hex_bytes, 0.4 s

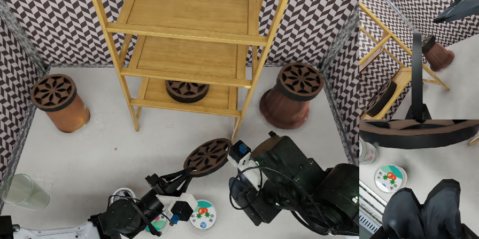R 150 578 157, -25 93 28, 75 0 66, 73. L 13 616 210, 76 -5 65, 50 68 -53, 9. Camera 830, -1 86 51, 100 1 0

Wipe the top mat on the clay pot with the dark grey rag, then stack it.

8B97FA7D980F82D800A907FC7FE7FB7F67F9F43FFF
